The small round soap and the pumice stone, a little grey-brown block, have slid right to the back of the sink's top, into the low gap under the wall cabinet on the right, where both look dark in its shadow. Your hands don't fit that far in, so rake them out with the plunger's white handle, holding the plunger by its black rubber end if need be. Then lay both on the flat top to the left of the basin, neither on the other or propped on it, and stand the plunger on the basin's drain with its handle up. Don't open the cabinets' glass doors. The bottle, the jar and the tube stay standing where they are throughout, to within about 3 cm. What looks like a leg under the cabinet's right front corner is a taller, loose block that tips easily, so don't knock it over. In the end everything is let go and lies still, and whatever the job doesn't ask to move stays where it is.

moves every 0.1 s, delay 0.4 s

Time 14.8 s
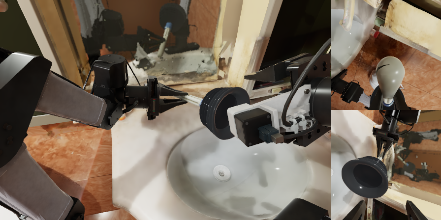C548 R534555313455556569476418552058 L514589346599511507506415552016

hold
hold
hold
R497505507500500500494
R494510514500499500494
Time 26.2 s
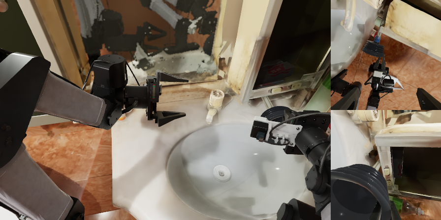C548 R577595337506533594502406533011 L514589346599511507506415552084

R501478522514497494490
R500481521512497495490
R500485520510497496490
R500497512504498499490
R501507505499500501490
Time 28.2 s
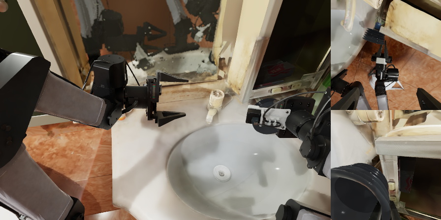C548 R577601350500542591502409542011 L514589346599511507506415552084

R501535464479507504490
R502535463479508504490
R503535463479508504490
R504535462479509504490
R504535462479509504490
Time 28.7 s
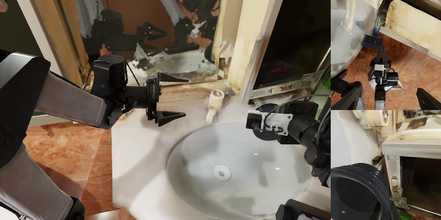C548 R575600344501545589502411545011 L514589346599511507506415552084

R503535461479510504490
R503534461479510504490
R503533461479510504490
R503532461479511504490
R501530463481510504490
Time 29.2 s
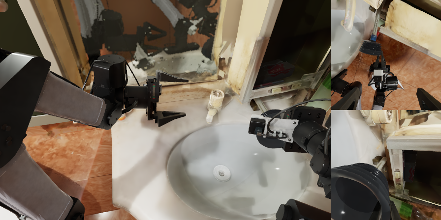C548 R575598337506549587505413548011 L514589346599511507506415552084

R500527465483510505490
R503523472486509504490
R506520478488509503490
R508511483491510501490
R509502485494512499490
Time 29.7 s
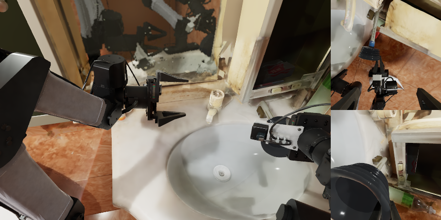C548 R576596330512552585506414551011 L514589346599511507506415552084

R506485494503509499490
R503470504512505499490
R502470511516502500490
R502471517518499500490
R506483517515499500490
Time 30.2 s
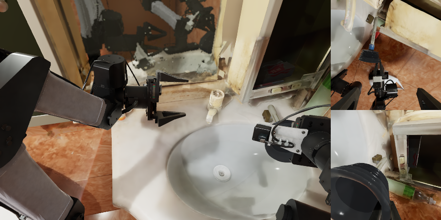C548 R577594327518553583509415552011 L514589346599511507506415552084

R509489518515499499490
R513491519516500497490
R516491519515502496490
R518490518514503494490
R519489516514503494490
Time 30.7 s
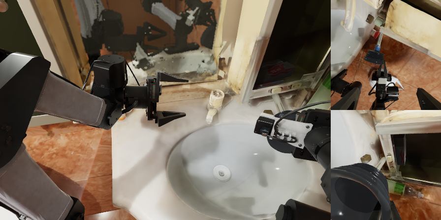C548 R578589329520543588510410542011 L514589346599511507506415552084

R517494511510504495490
R514497507507504496490
R511500505504503497490
R511503503502503498490
R510506502501504498490
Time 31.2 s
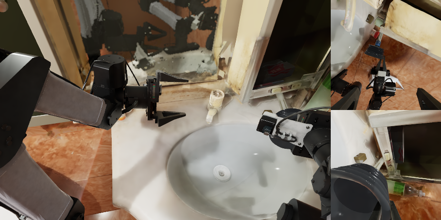C548 R582592332522537590511407535011 L514589346599511507506415552084

R509508501500503498490
R508511500499503499490
R508513499498504499490
R508516499497504500490
R507516499497503500490
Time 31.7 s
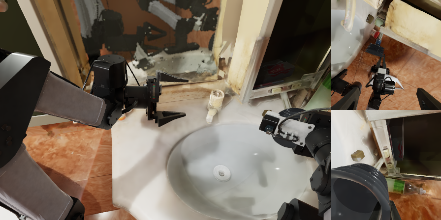C548 R584593333524535590511406533011 L514589346599511507506415552084

R507515499497503500490
R507515498496503500490
R506515498496503500490
R505515498496503500490
R505515498496503501490
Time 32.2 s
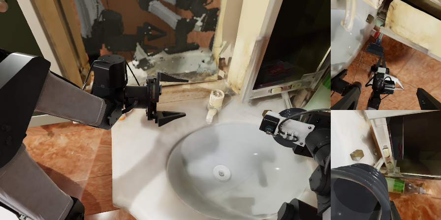C548 R585593333525534590511406533011 L514589346599511507506415552084

R504514498497503501490
R503510498497502500490
R503505499
R502500499
hold
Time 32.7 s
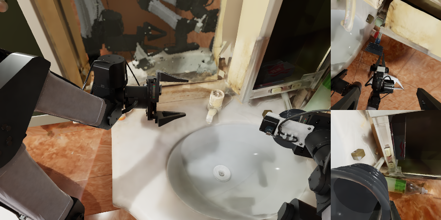C548 R586595333525536590511407534011 L514589346599511507506415552084

hold
hold
hold
R508484510506503496490
R516469520511505492490
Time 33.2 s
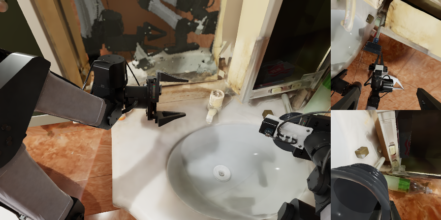C548 R586597333527537589512407536011 L514589346599511507506415552084

R514472526509504494490
R507477527507501496490
R501479526505498499490
R500479526504497500490
R499480525503497501490
R497483525502497502490
R496485524502497502490
